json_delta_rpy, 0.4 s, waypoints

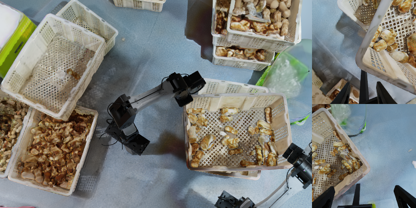R 279 -362 679, 46 -2 -89, -3 -100 1, 95. L 263 174 534, 14 -7 -99, -47 -88 0, 42. Camera -241 -17 2209, 24 16 -96, 56 -83 0

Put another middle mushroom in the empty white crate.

{"right": {"position": {"x": 0.0, "y": 0.1, "z": 0.0}}, "left": {"position": {"x": 32.3, "y": -157.1, "z": -19.7}, "rotation": {"roll": -0.9, "pitch": -1.7, "yaw": -28.4}}}
